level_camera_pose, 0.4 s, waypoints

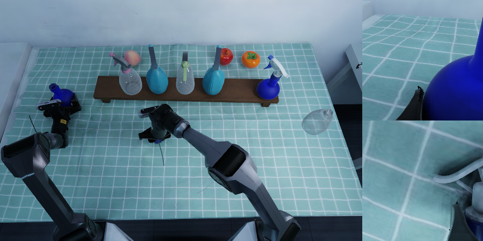R -107 832 315, -16 99 3, 94 14 31, 33. L -518 826 500, -21 17 96, 98 0 21, 84. Camera 857, -2 90 43, 100 2 0
R473708329484599503594514531033 L370706375479517596598500521084

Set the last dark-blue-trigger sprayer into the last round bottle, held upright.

R473698331484599503594515531000 L371702375479518596598500521044
